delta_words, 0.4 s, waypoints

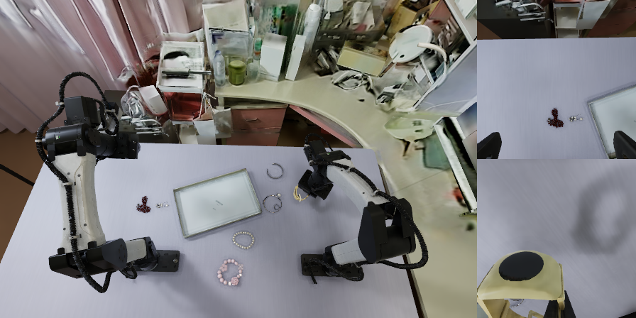R 270 886 339, 0 100 -1, 81 -1 -59, 2. L -338 654 392, -1 88 47, 100 2 -2, 94. Camera 967, 1 88 48, 100 -1 0

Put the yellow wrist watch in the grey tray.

R left 56 up 5 away 1 ccw 23 close 2 L right 0
